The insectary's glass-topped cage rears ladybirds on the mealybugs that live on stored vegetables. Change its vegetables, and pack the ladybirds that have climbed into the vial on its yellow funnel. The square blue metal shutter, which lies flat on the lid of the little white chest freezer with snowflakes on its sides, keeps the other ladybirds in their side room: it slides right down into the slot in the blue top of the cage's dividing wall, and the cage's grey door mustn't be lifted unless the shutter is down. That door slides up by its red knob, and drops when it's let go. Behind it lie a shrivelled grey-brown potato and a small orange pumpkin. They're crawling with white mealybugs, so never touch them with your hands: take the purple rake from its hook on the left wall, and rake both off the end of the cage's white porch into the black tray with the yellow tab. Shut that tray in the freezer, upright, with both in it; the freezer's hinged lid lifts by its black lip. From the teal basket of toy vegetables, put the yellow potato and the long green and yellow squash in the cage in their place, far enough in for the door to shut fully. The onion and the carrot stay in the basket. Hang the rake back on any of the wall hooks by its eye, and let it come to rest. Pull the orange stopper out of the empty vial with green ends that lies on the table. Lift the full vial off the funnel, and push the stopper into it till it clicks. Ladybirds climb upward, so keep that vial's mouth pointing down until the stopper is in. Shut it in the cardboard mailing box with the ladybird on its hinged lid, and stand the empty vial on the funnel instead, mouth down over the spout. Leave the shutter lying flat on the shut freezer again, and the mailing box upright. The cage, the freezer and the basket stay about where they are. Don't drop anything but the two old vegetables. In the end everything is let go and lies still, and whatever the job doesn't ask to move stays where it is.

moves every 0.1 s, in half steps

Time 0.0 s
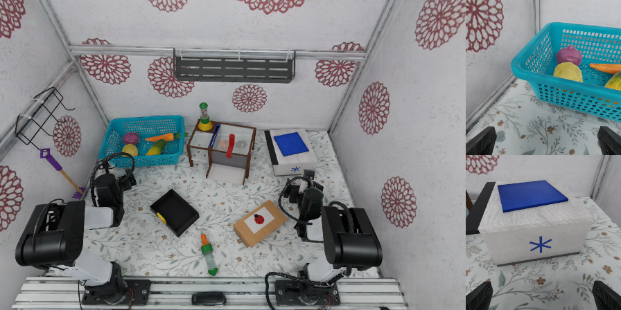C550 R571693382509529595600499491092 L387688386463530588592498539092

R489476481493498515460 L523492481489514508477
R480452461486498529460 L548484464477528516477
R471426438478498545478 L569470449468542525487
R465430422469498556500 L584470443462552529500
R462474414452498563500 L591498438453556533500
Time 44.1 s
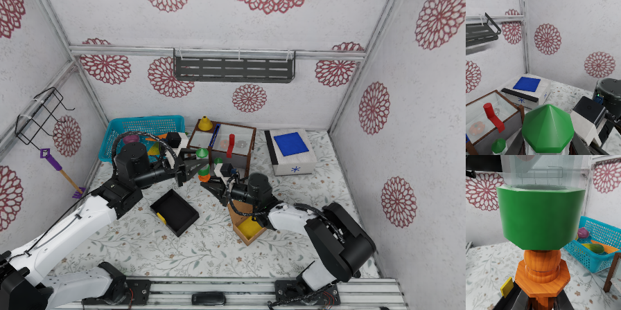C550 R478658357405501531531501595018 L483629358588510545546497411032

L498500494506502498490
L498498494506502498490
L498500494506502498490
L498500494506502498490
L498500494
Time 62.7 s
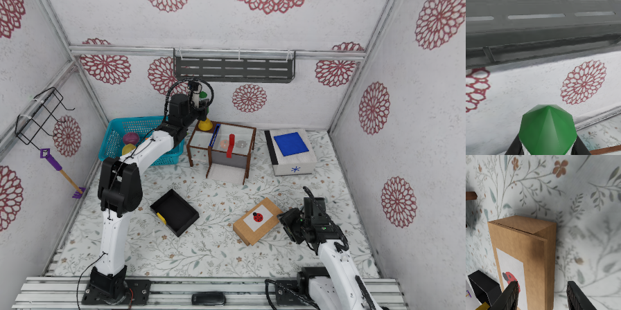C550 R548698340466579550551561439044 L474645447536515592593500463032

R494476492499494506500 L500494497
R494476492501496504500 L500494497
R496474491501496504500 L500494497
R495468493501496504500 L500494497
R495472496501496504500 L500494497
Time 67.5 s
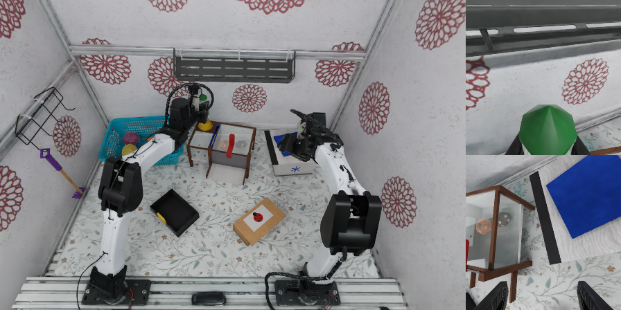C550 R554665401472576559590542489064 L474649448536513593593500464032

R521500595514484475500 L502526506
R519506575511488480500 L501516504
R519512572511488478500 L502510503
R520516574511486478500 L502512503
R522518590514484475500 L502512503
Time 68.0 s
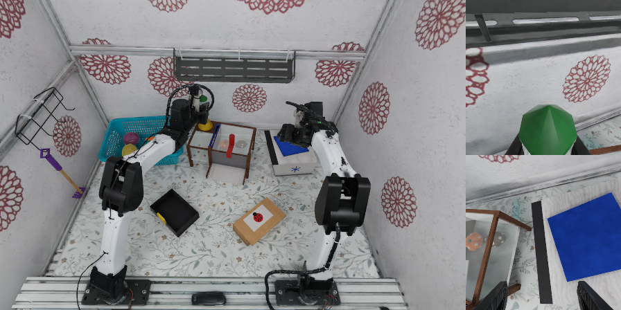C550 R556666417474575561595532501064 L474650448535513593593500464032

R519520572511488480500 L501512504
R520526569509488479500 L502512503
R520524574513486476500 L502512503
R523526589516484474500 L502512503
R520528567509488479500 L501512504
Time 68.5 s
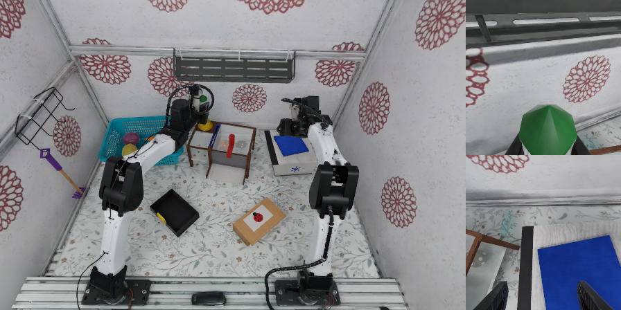C550 R558670431476573564597521512064 L474650448535513593593500464032

R521538564509488479500 L502512503
R520536559509488479500 L502510503
R519536562509488479500 L501508502
R518532546507492483500 L501508502
R517532537506494484500 L501508502
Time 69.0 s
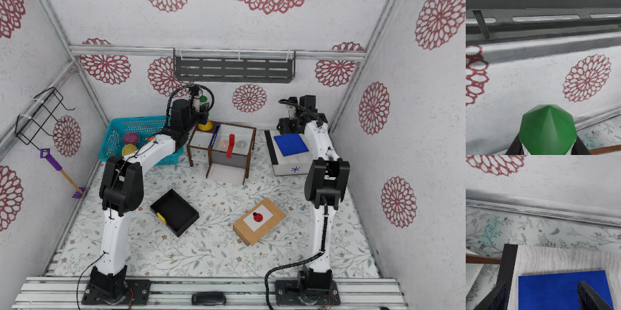C550 R560677441478573565597510521064 L474651448535513593593500465032

R515528531505496487500 L501508502
R514524534505496487500 L501508502
R515526531505496489500 L501508502
R514526527503498490500 L501508502
R513524518501500492500 L501506502
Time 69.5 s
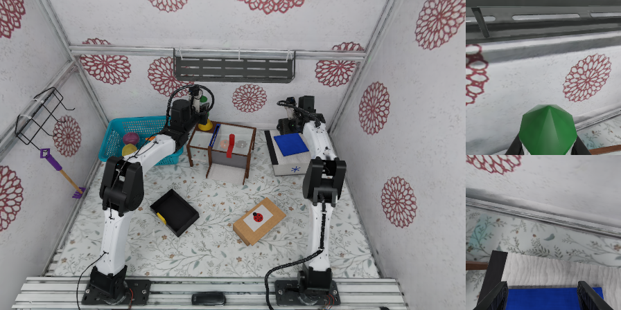C550 R561679445479572566597504525064 L474651448535514593593500465032

R512522516501500492500 L501504502
R510522517501500494500
R509524520503498493500
R510526517500500493500
R509524513
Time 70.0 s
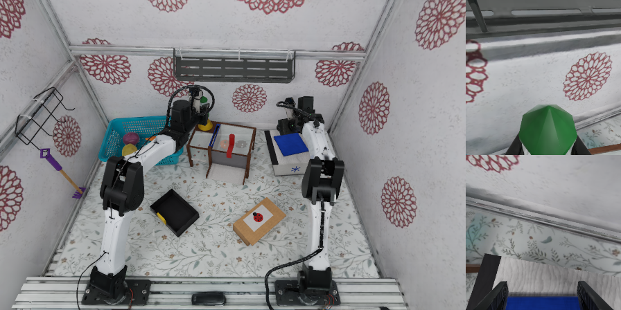C550 R562681447480572566596501528064 L474652448535514593594500465032

R510518510
R507514507
R508516504
R506516505
R508516504
R506516505
R506516505
R506516505
R506516505
R506516505
R505514504
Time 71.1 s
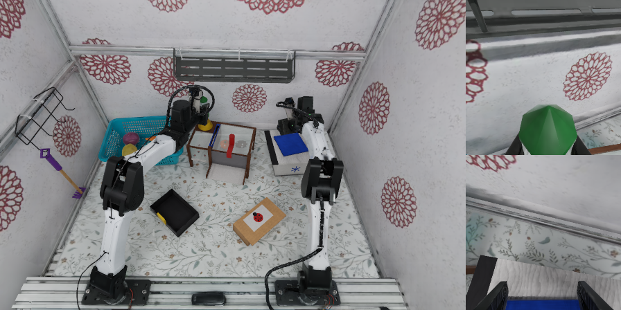C550 R562682448481573566596500527064 L474652448535514593594500465032

R505512504
R505510504
R505510504
R505510504
R505510504
R505510504
R505510504
R505512504
R505512504
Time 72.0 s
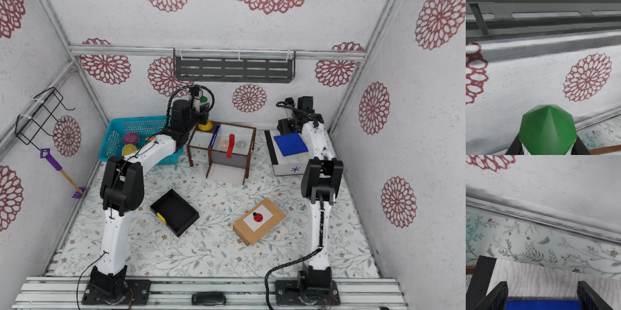C550 R563682448481573566596500527064 L474651448535514593594500465032

R504510502
R504508502
R504506502
R502506503
R504506502
R504506502
R502506503
R504506502
R504506502
R504506502
R504506502
R502506503 L500506500
R504506502 L500514500502500499490
R502506503 L500524500
R502504503 L500534500
R502504503 L500546500
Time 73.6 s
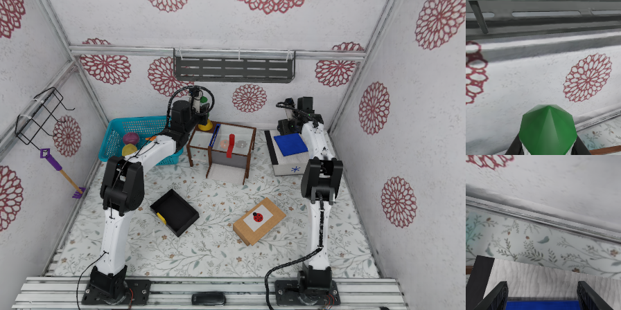C550 R563683448482573566596500527064 L474653448535513593594500465032

R501504502 L500552500
R503504500 L500544500
R501504502 L499536498
R501504502 L500530497
R501504502 L500530497
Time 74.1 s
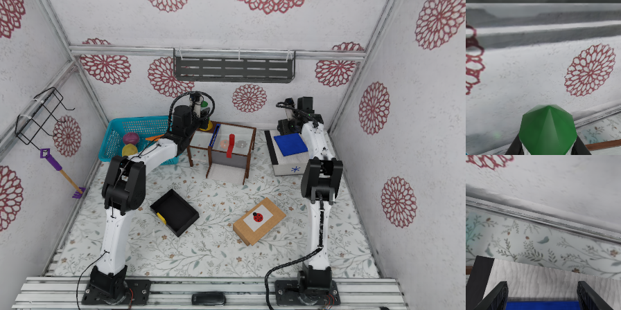C550 R563683448482573566596500527064 L474658449535513593594500465032

R501504502 L500528497
R501504502 L499518498498500501490
R503504500 L499508496
R501504502 L498506497
R501504502 L498506497
R501504502 L498506497
L499506496
L500506497
L499506496
L498506497
L498506497
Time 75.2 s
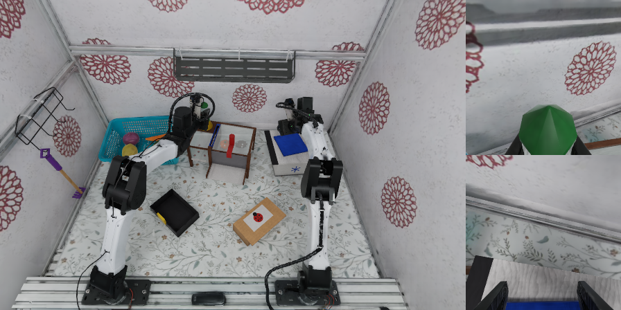C550 R563683448482573566596500527064 L474659449535513593594500465032

L498506497
L498506497
L498506497
L500506497
L500506497
L500504497
L499504498
R500510500 L500504500
R500520503500500500500 L500502503
R498532501497500500500 L500502503499500498534
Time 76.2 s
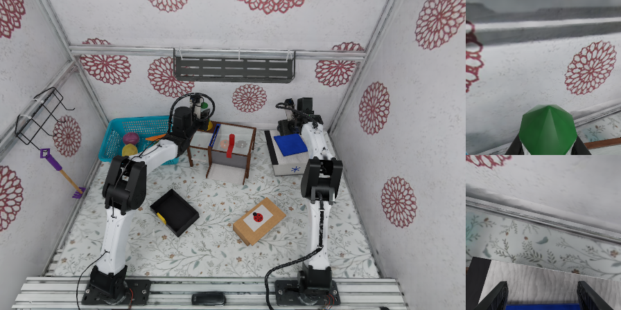C550 R563684449482573566596499527064 L474659449535514593594501465036

R500538500 L500502503499500498534
R499548498493500500500 L501502502499500498524
R498554497492498499500
R500552490489498498500
R502548482486500498500
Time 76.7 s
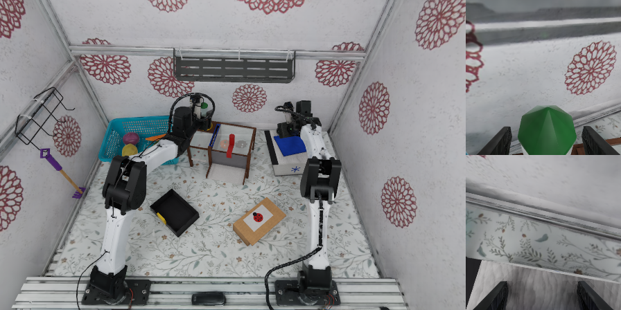C550 R563689449482574565596500527064 L474659449535514593594501465064

R504534470483500497500
R506526459480502497500
R509526447475504496500 L492490479
R510528434469506495500 L482478454502500499500
R514528419462508495500 L474470428
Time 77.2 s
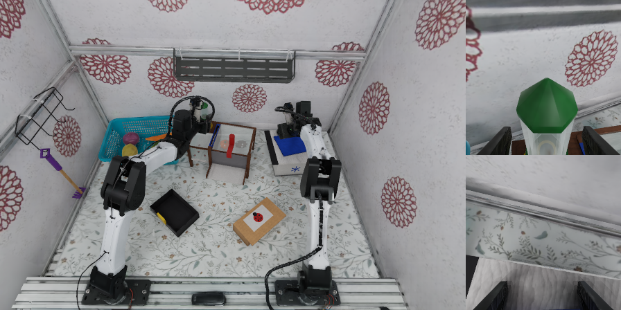C550 R564690448484576563597499526064 L473665445534519592594501465064

R516530408458510493500 L469436414508500497500
R517530402457510494500 L465420402506502501500
R518532397455510495500 L461432393500504507500
R517534395452512495500 L457470381487506516500
R518534394452512495500 L457512374473510524500
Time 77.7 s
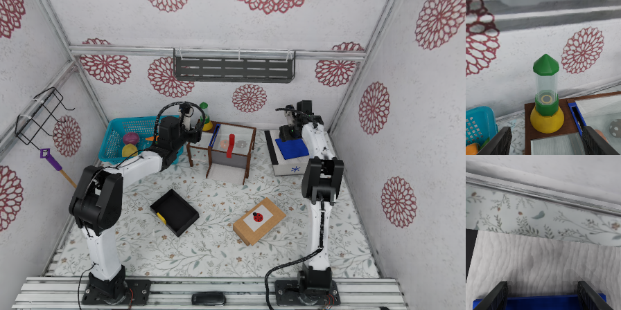C550 R566689441489582556597498522064 L465657425534523591593503464064

R518532394453512496500 L457544369463512531500
R518526394452512497500 L457560366457514533500
R517528395452512497500 L456568362453514533500
R516528398453512496500 L454572359453514533500
R511516419466508497500 L449574355450516533500
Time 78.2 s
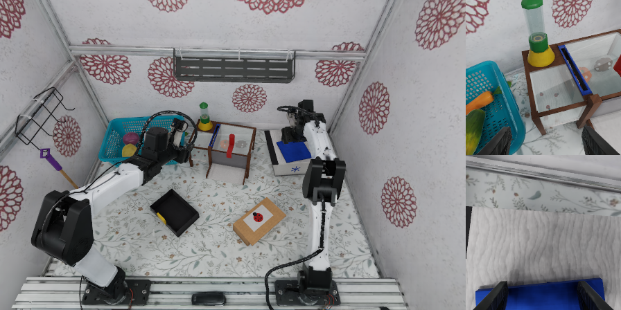C550 R568689434492587548599500517064 L457664401533549581590510457064

R506504439478506501500 L448578350447516532500
R502480454497504502500 L446578347446518531500
R501456463513502505500 L444582344446518531500
R502428462531506512500 L441584341445518529500
R504400470550508519500 L442584338442518529500
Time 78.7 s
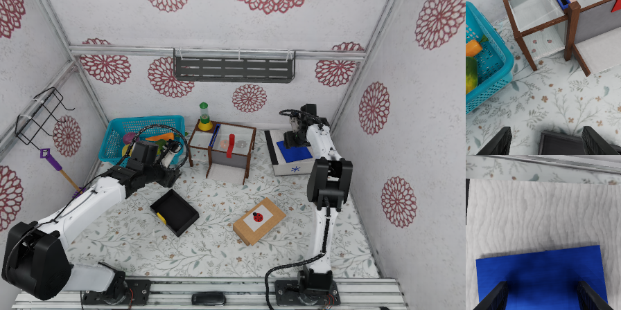C550 R569688426492587549599501514064 L448673376529573562584512446064

R507388478555518532476 L442580338441518524500
R508384487554526545476 L442576338440518523500
R509396489546530555487 L446570347443518520500
R509418479538530561500 L452564355449516519500
R505432469532530563500 L460554374456514514500
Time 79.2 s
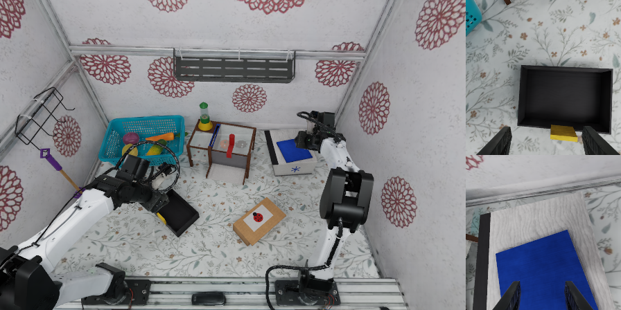C550 R575677420485570570597524497040 L439682353524589538578506437064

R503436463532528566500 L464546391462512512500
R502434464532526566500 L472534415469510507500
R503436463533524567500 L478530430473508507500
R507442461531520569500 L484526446479506505500
R507448458530516570500 L489522454482504503500
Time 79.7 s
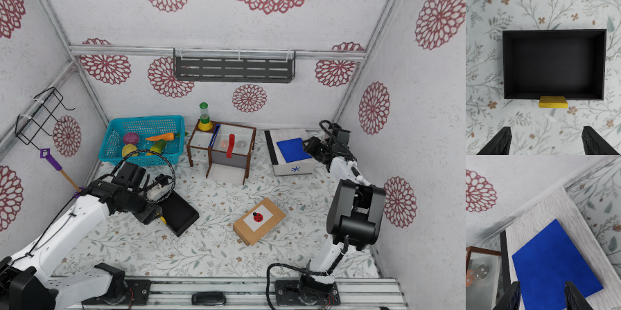C550 R580675412477554581578560482040 L435685344521593529575504434064

R508456455530514570500 L492520461484504502500
R507458454530510570500 L493518466484502502500
R504470451530506570500 L494516467486502500500
R506476449530504570500 L493516469486502500500
R508490445528500571500 L494516470486502500500
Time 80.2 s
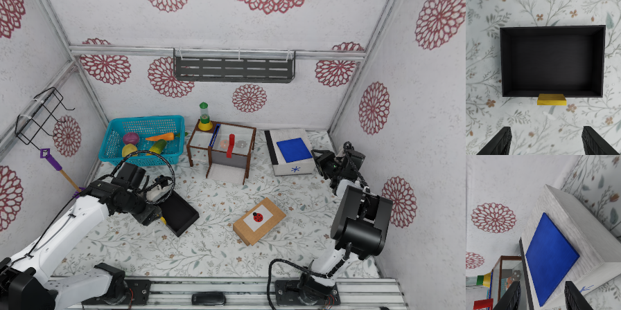C550 R585678403471537588545587479040 L435685343521594528575503434064

R508498443525496570500 L494516470487502502500
R507514448523492564500 L495516469487502502500
R503534449519490558500 L494516470487502502500
R492534464518488539500 L494516470487502502500
R484526477517488520500 L494516470487502502500
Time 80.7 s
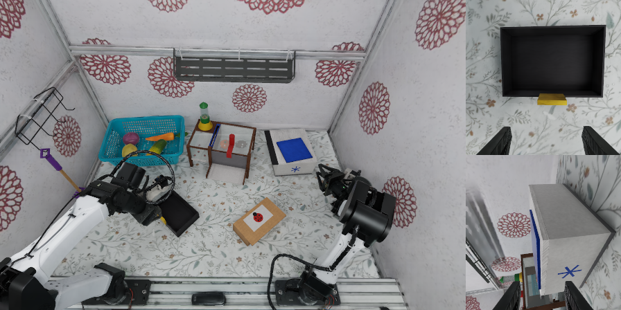C550 R591690394464516592504599484040 L435685343521594528575503434064

R480506489518490505500 L495516469487502502500
R483502490516492498500 L495516469487502502500
R485498489510494498500 L495514472488502501500
R485498489506494498500 L495514476490502500500
R486496488504496499500 L497512478490502500500
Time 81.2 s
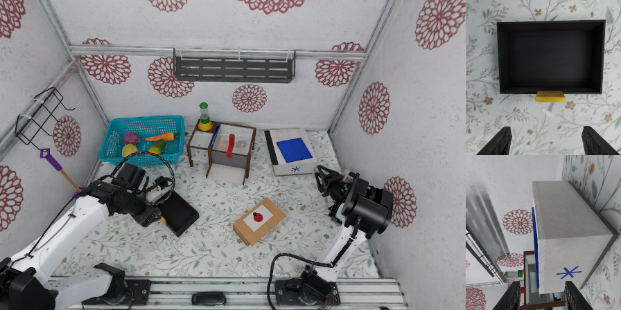C550 R590691394462510592503600491040 L435686342520594526574502433064

R486498488 L497512478490502500500
R486500488 L498510480490502500500
R486504488 L498510480490500500500
R486506488 L496510481491500501500
R486506488 L496510481491500501500
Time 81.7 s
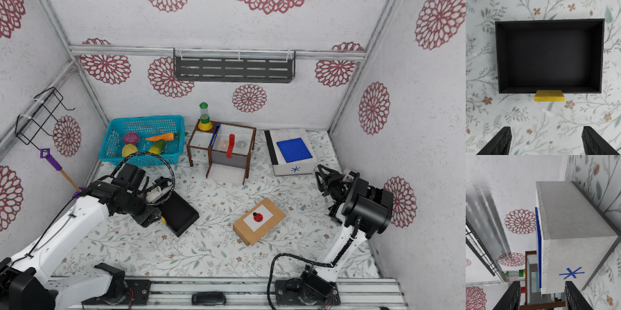C550 R590690394462508592503600492040 L435686342520594526574502433064

R486508488 L496510481491500501500
R486508488 L496510481491500501500
R486508488 L496510481491500501500
R486508488 L497510482493500500500
R486508488 L498508487
R488506489 L500504493
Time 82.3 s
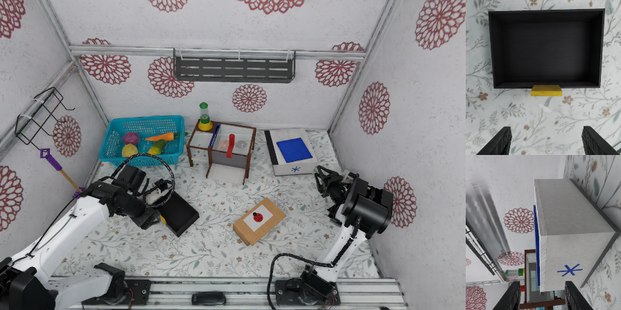C550 R590691393461509592503600492040 L434687340520595523574501433064

R491502494 L502500496
R494498499
R497498500
R497498500
hold
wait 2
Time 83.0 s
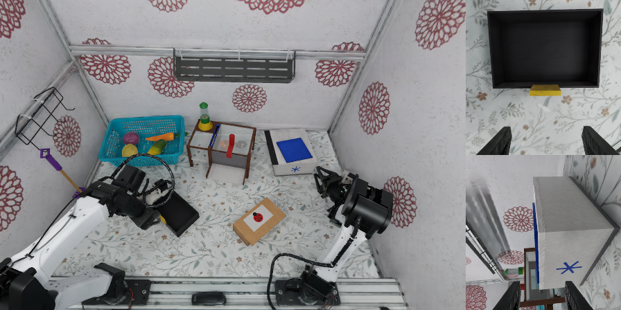C550 R589691393461509592503600492040 L434687340520595522574500433064

hold
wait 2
R497468502500498497500 L506522513
R499438506 L515546524502498499500
R488408525501500480514 L517564532
R480388548502500462514 L519566538506498498500
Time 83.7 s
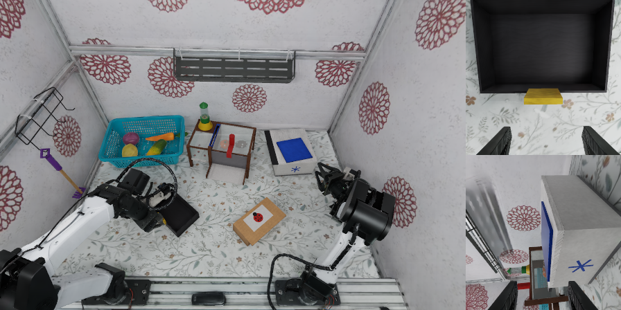C550 R588682394460509591507600493050 L435695340520596519575498433064

R469402571499500447518 L520550539510498498500
R467436577491502438510 L518538539510498498500
R471478574482504437506 L515528536510498498500
R475502569477502433500 L512526531509498499500
R478506562479498429500 L509516523507498500460
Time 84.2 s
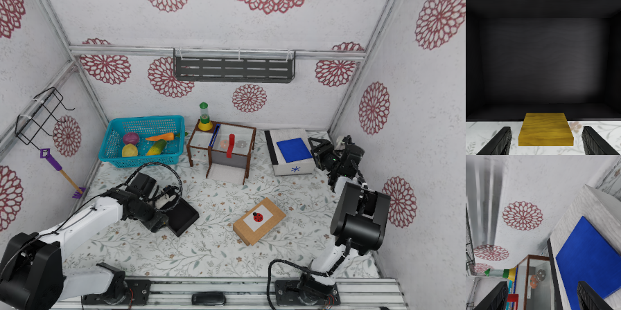C550 R580667410461523589543590495064 L437703343521596521575498434056

R479508561480496426500 L507508520507498500460
R480522558478492427500 L504502517506498501478
R478536555474488428500 L503500515506500501485
R480542551474484428500 L503500515506500501485
R479538547475480430500 L503500515506500501485
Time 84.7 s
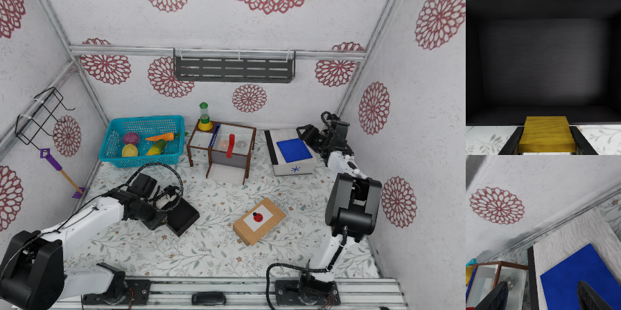C550 R574667424468545584577564495064 L438703344521595521575498434040

R478540542478476430500 L503500515506500501490
R479540539476474431500 L502500513
R479546537476470431500 L503468515506500501490
R478548535474468432500 L502438516508500501490
R479552529475466434500 L520412518506494501490
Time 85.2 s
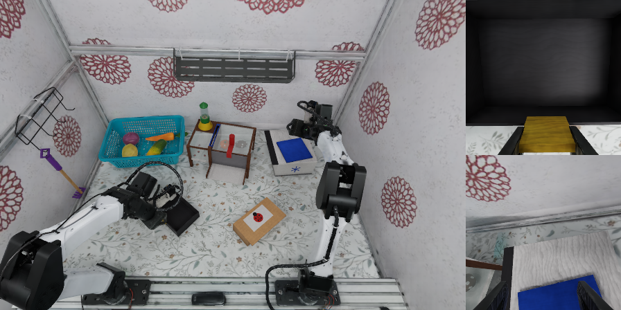C550 R569672436475563574595530507064 L438700344521596521575498434040

R480554527474464435500 L537396521508490501490
R483558517473466441500 L581422524506476501490
R487560509473470448500 L609456523503462500490
R496566491472480464500 L629484527498450501490
R503566480473490475500 L629490534500440500490
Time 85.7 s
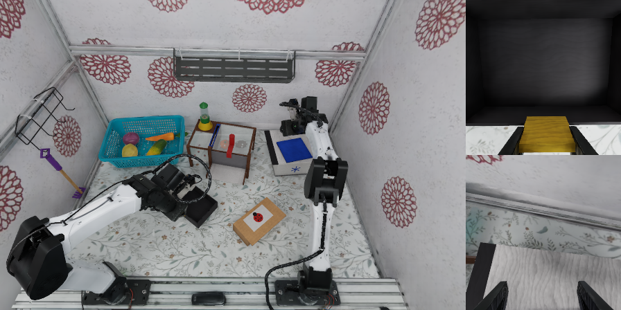C550 R565682443482576562597503524064 L459690346518596523580499440040

R505558477477496485500 L626482543506434498490
R505546482483498490500 L624476544508432497490
R504532488490498493500 L612480541506438498490
R500528490492500496500 L600486535506442501490
R500524490492500496500 L563510527504454502490
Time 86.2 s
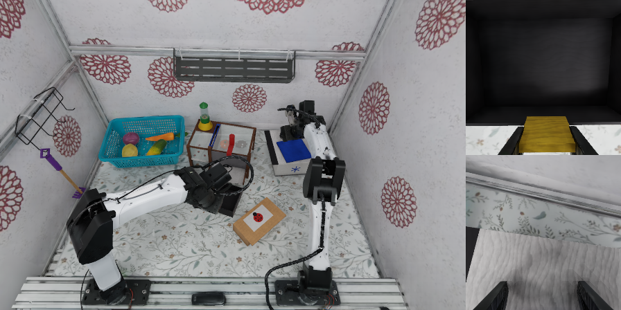C550 R566689441485581557597501525064 L485689351512596526593498465040

R501522492492500496500 L535530519505464504490
R500514493495500496500 L505538514503476505490
R500514493495500496500 L499534516505484504490
R498514494495500496500 L497520517507490503490
R500514493495500496500 L496512515507494503490
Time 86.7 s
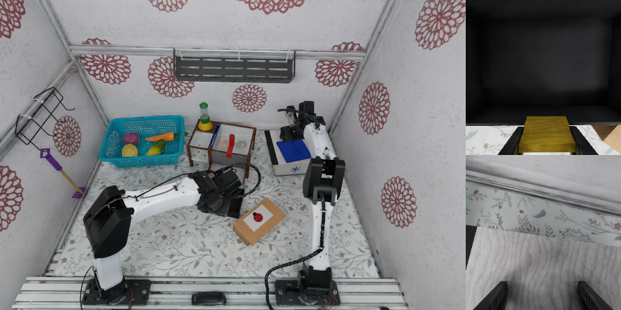C550 R566690441485581556597500525064 L490696350508596526597498477040

R500514493493500497500 L497504517507494503490
R500514493493500497500 L496502515507496503490
R498514494493500497500 L495502513507496503490
R500514493493500497500 L493502515508496504490
R498514494493500497500 L492502513506496505490
